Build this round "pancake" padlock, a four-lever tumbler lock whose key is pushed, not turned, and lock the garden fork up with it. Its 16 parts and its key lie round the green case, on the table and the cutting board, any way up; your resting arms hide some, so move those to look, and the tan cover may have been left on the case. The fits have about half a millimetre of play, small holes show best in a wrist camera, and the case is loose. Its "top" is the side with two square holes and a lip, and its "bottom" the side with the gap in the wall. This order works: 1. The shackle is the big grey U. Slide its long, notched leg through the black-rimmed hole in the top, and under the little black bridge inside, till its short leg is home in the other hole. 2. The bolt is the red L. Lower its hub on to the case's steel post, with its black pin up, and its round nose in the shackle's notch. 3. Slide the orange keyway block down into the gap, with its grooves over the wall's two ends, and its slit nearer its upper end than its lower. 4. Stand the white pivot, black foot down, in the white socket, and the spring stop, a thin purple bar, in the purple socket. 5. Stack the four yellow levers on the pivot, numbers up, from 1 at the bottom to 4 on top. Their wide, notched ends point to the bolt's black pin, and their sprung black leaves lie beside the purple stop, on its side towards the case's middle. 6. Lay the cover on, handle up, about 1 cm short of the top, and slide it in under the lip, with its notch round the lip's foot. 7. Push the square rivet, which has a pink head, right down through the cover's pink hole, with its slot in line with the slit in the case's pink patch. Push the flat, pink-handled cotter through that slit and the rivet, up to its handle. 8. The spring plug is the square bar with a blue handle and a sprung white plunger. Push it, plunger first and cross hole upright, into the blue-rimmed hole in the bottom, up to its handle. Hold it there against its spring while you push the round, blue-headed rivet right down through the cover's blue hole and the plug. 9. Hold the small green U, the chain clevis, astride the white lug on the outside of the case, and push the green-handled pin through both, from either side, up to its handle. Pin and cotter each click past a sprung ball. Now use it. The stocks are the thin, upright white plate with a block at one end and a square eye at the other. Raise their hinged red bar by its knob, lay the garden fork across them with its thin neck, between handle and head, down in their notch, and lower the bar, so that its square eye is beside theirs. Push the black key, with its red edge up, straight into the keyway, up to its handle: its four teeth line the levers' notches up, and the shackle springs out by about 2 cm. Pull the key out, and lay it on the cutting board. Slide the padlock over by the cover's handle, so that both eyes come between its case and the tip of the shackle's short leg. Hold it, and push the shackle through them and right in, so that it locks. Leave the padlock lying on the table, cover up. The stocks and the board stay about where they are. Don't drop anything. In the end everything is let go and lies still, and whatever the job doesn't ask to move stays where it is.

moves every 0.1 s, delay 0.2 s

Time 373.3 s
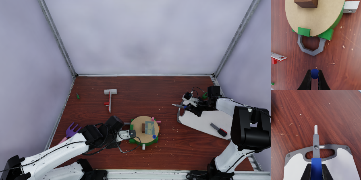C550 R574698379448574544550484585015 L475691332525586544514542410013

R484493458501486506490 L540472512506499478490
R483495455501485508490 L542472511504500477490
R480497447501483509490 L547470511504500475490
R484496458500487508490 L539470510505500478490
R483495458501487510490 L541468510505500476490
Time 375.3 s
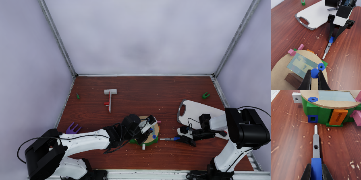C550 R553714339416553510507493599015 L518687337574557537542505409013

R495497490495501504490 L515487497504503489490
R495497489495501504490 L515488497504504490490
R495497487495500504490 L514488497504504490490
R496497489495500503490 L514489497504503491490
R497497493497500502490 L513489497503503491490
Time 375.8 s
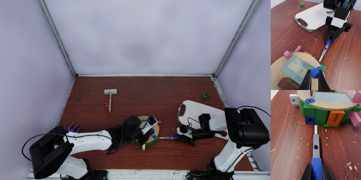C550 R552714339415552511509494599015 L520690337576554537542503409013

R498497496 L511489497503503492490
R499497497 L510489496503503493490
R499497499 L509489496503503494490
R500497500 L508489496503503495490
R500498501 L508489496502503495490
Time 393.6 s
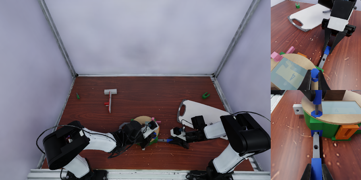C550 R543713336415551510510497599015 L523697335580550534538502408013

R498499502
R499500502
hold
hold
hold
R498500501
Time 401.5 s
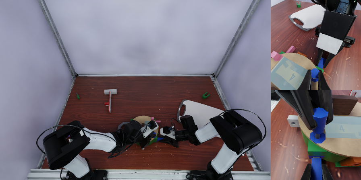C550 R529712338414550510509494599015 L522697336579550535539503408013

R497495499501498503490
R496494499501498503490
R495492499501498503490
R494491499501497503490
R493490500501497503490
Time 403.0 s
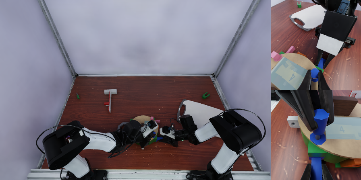C550 R528712338414550510508494599015 L522697336579550535540502408013

R496492499501498503490
R496492499501498503490
R496492499501498503490
R496492499501498503490
R496492499501498503490
R496492499501498503490
R496492499501498503490
R496492499501498503490 L501504498
R496492499501498503490 L500507498
R496492499501498503490 L500507498
R496492499501498503490 L500506498
R496492499501498503490 L500506498
R496492499501498503490 L500507498
R496492499501498503490 L500506498
R496492499501498503490 L500507498
R496492499501498503490 L500507498
R496492499501498503490 L500506498
R496492499501498503490 L500507498
R496492499501498503490 L500507498
R497492499501498503490 L501507498
R496492499501498503490 L501507498
R496492499501498503490 L501506498
R497492499501498503490 L500506498
R496491499501498504490 L501505498
R495490499502497504490 L501502498
R494489498502497504490 L501500498
R494488498502497505490 L501498498
R494488499502497505490 L501498498
R494488499502497505490 L502499499
R495489499502497505490 L502499499
R495488499502497505490 L503499499
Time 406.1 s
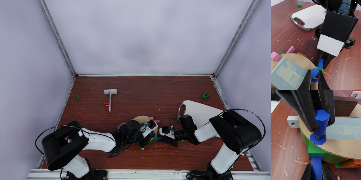C550 R528712338414550510507494600015 L522697336579550535540502408013

R495488500502497505490 L502499499
R495489499502497505490 L502499499
R495489499502497505490 L503499499
R495489499502497505490 L503499499
R495489499502497505490 L503499499
R495489499502497505490 L503499499
R495489499502497505490 L503499499
R495489499502497505490 L503499499
R495489499502497505490 L503499499
R495489499502497505490 L502501499
R495489499502497505490 L502503499
R495489499502497505490 L502505499
R495489499502497505490 L502507498
R495489499502497505490 L502507498
R495489499502497505490 L502507498
R495489499502497505490 L502507498
R495489499502497505490 L502507498
R495489499502497505490 L502507498
R495489499502497505490 L502507498
R495489499502497505490 L502507498
R495489499502497505490 L502507498
R495489499502497505490 L502507498
R495489499502497505490 L502507498
R495489499502497505490 L502507498
R495489499502497505490 L502507498
R495489499502497505490 L502507498
R495488499502497505490 L502505498
R494487499503496505490 L502503498
R493486499503496506490 L503501498
R493485499503495506490 L503499499
R493485499503496506490 L503499499
R493485499503496506490 L503499499
R493485498503496506490 L503499498
R493485498503496506490 L503499498
R493485498503496506490 L503499498
R493486499503496506490 L503500498
R494486499503496506490 L503500498
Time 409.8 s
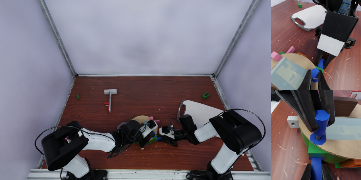C550 R527711338414549510508494600015 L521697336579550536540502409013

R494486499503496506490 L503500498
R493486499503496506490 L503500498
R493486499503496506490 L503500498
R494486498503496506490 L503500498
R494486499503496506490 L503500498
R494486498503496506490 L503500498
R493486498503496506490 L503501499
R494486498503496506490 L503502499
R494486499503496506490 L503503499
R494486499503496506490 L502504499499502501490
R493486498503496506490 L502505500
R494486498503496506490 L502506500
R494486499503496506490 L502506499
R494486498504495506490 L501506498499501501490
R494486499504495506490 L501506499499500501490
R494486499504495506490 L500506500499499501490
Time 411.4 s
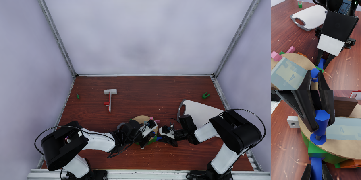C550 R527711338414549510508494600015 L521697336579550536541501409013

R494486498504495506490 L500507501
R494486498503495506490 L501507501
R494486498503495506490 L501506501
R494486498504495506490 L501507500
R494486498504495506490 L501507500
R494486498503495506490 L501507500
R494486498503495506490 L501507500
R494486498504495506490 L501507500
R494486498504495506490 L501506500
R494486498504495506490 L501507500
R494486498504495506490 L501507500
R494486498504495506490 L501506500
R494486498504496506490 L501506500
R494486498503495506490 L501507500
R494486498504495506490 L501507500
R494486498504495506490 L501506500
R494486498503495506490 L501507500
R493485498504495506490 L502505499500501501490
R493484498504495507490 L503503498
R492483498504494507490 L504501497501502501490
R491483498505494508490 L505500497502502501490
R491483498505494508490 L505500497502502501490
R491483498505494507490 L504500497502502501490
R491483498505494507490 L505500497502502501490
R491483498505494508490 L505500497502502501490
R491483498505494508490 L505500497502502501490
R491483498505494508490 L505500497502502501490
R491483498505494507490 L505500497502502501490
R491483498505494507490 L504500497502502501490
R491483498505494508490 L504500497502502501490
R491483498505494508490 L505500497502502501490
R491483498505494507490 L505500497502502501490
R491483498505494507490 L504500497502502501490
R491483498505494507490 L505500497502502501490
R491483498505494507490 L504501498
R491483498505494507490 L503502498501502501490
R491483498505494508490 L503503499
R491483498505494507490 L502503499500502501490
R491483498505494507490 L502504499
R491483498505494507490 L501505500499503501490
R491483498505494507490 L501505499499502501490
R492483498505494507490 L500506498
R492483497505494507490 L500506499499500501490
R492483497505494507490 L500506499499499501490
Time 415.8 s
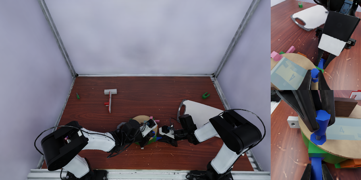C550 R527711338413549510508494599015 L521697337579550536541500409013

R492483497505494507490 L500506500
R492483497505494507490 L500506501
R492483497505494507490 L500506501
R492483497505494507490 L500506500499500501490
R492483497505494507490 L500506500
R492483497505494507490 L500506500
R492483497505494507490 L500506500
R492483497505494507490 L500506500
R492483497505494507490 L500506500
R492483497505494507490 L500506500
R492483497505494507490 L500506500
R492483497505494507490 L500506500
R492483497505494507490 L500506500
R492483497505494507490 L500506500
R492483497505494507490 L500506500
R492483497505494507490 L500506500
R492483497505494507490 L500506500
R491482497505494508490 L502505498500501501490
R490482497505493508490 L503503497501501502490
R490481497505493509490 L504502496502502501490
R489480497506492509490 L505500496503502501490
R489480497506492509490 L505501496502502501490
R489480497506492509490 L505501496502502501490
R489480497506493509490 L505501496502502501490
R489480497506492509490 L505501496502502501490
R489480497506492509490 L505501496502502501490
R489480497506492509490 L505501496502502501490
R489480497506492509490 L505501496502503501490
R489480497506493509490 L505501496502503501490
R489480497506492509490 L505501496502503501490
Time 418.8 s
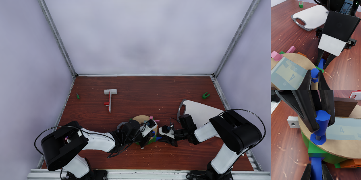C550 R527711338413549510508494599015 L521696337579550536542501409013

R489480497506492509490 L505501496502503501490
R489480497506492509490 L505501496502503501490
R489480497506492509490 L505501496502503501490
R489480497506492509490 L505501496502503501490
R500500500500500500490 L500500500500500500490
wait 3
L499501500
L499502501499500500490
L498502502
L498503502
L497504502498501500490
L497505502
L496505502498500500490
L496506502498499501490
L496506501498497501490
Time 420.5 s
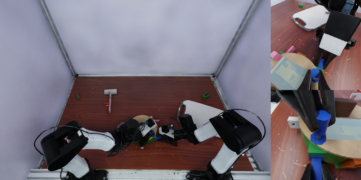C550 R527711339413549510508494599015 L521696337580549535541499409013

L496506501498497501490
L496506502499497501490
L496506503499497501490
L496506503
L496506502
L496506502
L496506502
L496506502
R501501498 L497506502
R501501498 L498505501
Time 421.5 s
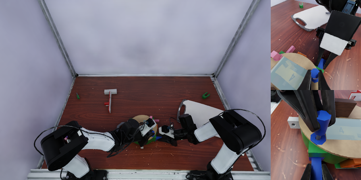C550 R527711339413549510508493599015 L521696337580549536541499409013

R501501498 L498505501
R501501498 L498505501
R501501498 L498505501
R501501498 L498505500
R501501498 L498504500
R501501498 L498504500
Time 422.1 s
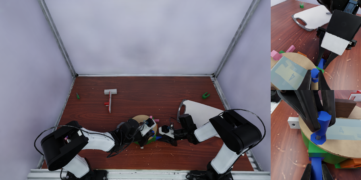C550 R527711339413549510508493599015 L521696338580549536542498409013

R501501498 L498504501
R501501498 L498505501
R501501498 L498505501
R501501498 L498504500
R501501498 L497503502499499501490
R501501498 L496503504499498500490
R501501498 L496504503
R501501498 L496506502
R501501498 L495508501498499501490
R501501498 L495509501498499502490
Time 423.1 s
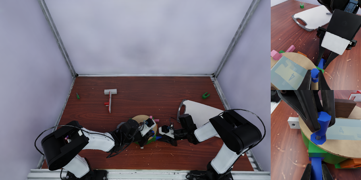C550 R527711339413549510508493599015 L521697337580548536542498409013

R501501498 L494510501497499503490
R501501498 L494512500497499503490
R501501498 L494512500497499503490
R500501498 L494512500497499503490
R500501498 L494510500497499503490
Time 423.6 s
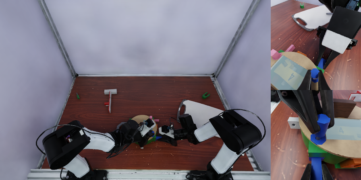C550 R527711339413549510508492599015 L520697337580548536542497409013

R500501498 L494510500497499504490
R500501498 L494509500497499504490
R500501498 L494509500497499504490
R500501498 L494509500497499503490
R500501498 L494509500497499503490
L494509500498499503490
L495509500498499504490
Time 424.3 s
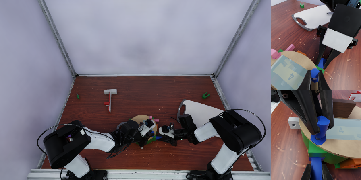C550 R527710339413549510508492599015 L520698337580548536542497409013

L495509500498499504490
L495509500498499504490
L495509500498499504490
L495508500498499504490
L495508500498499503490
L496507500499498503490
L496507500499498503490
L496507500499498503490
L496507500499498503490
L496507500499498503490
L496507500499498503490
L496507501499498503490
L496507501499498503490
L496507500499498503490
L496507500499498503490
R499499499 L495509500499499503490
R497498500500499500490 L495510500499499503490
R498498500 L495513500499499503490
R498498500 L494515500499499503490
R498498500 L493517500499499503490
R497498500 L493518500499499503490
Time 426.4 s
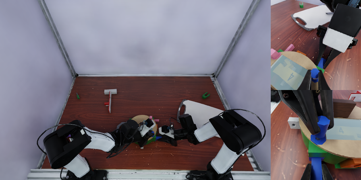C550 R527711339413549510508492599015 L520698337581547535541496409013

R497498500 L493517500499498503490
R498498500 L493515500499498504490
R498498500 L493513500499498504490
R498498500 L493513500499498504490
R498498500 L493513500499498504490
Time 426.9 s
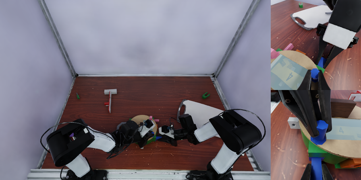C550 R527711339413549510508492599015 L520699337582546535541496409013

R498498500 L493512500499498504490
R498498500 L493512500499498504490
R498498500 L493512500499498504490
R499498500 L494512500499498504490
R499498499 L494512500499498504490
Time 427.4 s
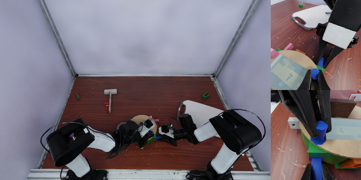C550 R527711339413549510508493599015 L520700337581547535541496409013

R499498499 L494512500499498504490
R499498499 L494512500499498504490
L494512500499498504490
L494512500499498504490
R499498499 L494512500499498504490
R499500500 L494513499500498504490
R498502500 L494514499500498505490
R498504500501500499490 L494514499500498505490
R498505500 L494515500501498505490
R498507500 L494515500501498505490
R498508500501500498490 L495516500501498505490
R498507499 L495516500501497506490
R499507499 L495516501501497506490
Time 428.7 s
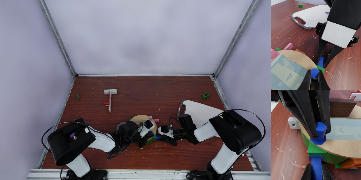C550 R526711339414549511508492599015 L520700337582546535540498409013

R499507499 L495516501500497506490
R499506499 L495515501500497506490
R499506499 L495515501500497506490
R499506499 L495515500500497506490
R499506499 L495515500500497506490
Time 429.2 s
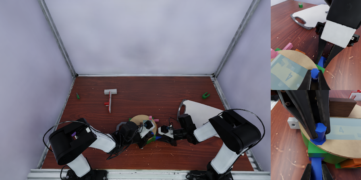C550 R526711339414550511508492599015 L520701337581546535540499409013

R499506499 L495514501500497505490
R499506499 L494514501500497505490
R499506499 L495514500500497506490
R499506499 L495514501500497506490
R499506499 L495514501500497506490
R499506499 L495514501500497506490
R499506499 L495514500500497506490
R499506499 L495514501500497506490
R499508499 L494512502499497504490
R499509499 L494509503499497502490
R499511499 L495507504498497500490
R499512499 L495504504498497499490
R500512498 L496504503498497499490
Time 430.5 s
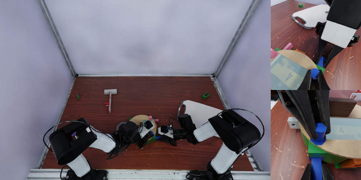C550 R526711339414550511507491599015 L520701338581546535541499409013

R501511497 L497503503498497499490
R501511497 L497503502498498499490
R502511496 L497503502498498499490
R502511496 L498503502498498499490
R502510496 L498503502498497499490
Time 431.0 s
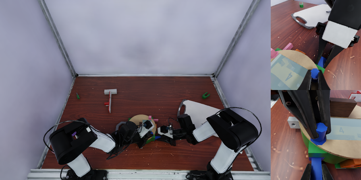C550 R525712340414549511507490599015 L519701338581546536541499409013

R502510496 L498503502498497499490
R502510496 L498503502498497499490
R502511496 L498503502498497499490
R502511496 L498503502498497499490
R502510496 L498503502498497499490
R502510496 L498503502498497499490
R502510496 L498503502497497499490
R502510496498500498517 L496501503498497499520
R502510496498500498517 L495500504498497499520
R502511497498500498514 L495500504498497499516
R512521505495508492500 L501494499500500497500
R520523508494510490500 L499492494501502497500
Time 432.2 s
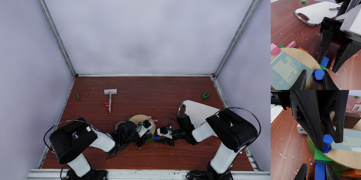C550 R522708337409541505499486599031 L517703340579548538544497410031

R525520508494511489500 L495489492501502497500
R530516506494510489500 L490486490501502497500
R531513504494510488500 L488484489501502497500
R529512502495509489500 L491483490502502497500
R526514500494508489500 L495481491503503496500
